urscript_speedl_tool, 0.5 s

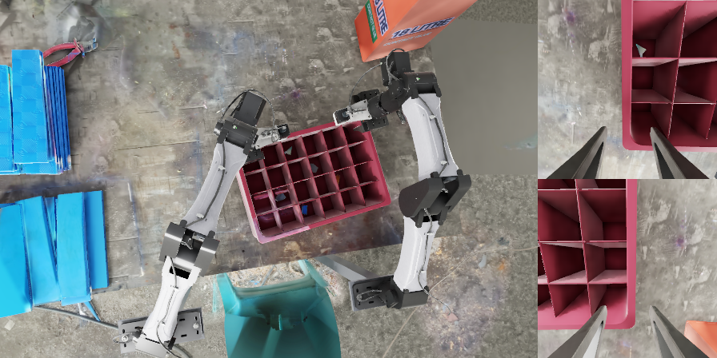R 363 903 246, -24 97 -6, -28 -1 96, 56. L 64 908 161, 23 97 7, 28 0 -96, 57. Camera 1053, 13 99 8, 99 -13 0

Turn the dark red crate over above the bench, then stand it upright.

speedl(in_tool([-0.028, 0.005, 0.108, 0.02, -0.01, 0.00]), a=5) # right
rq_move(101) # right
speedl(in_tool([-0.023, 0.001, 0.107, -0.03, -0.01, 0.00]), a=5) # left
rq_move(99) # left
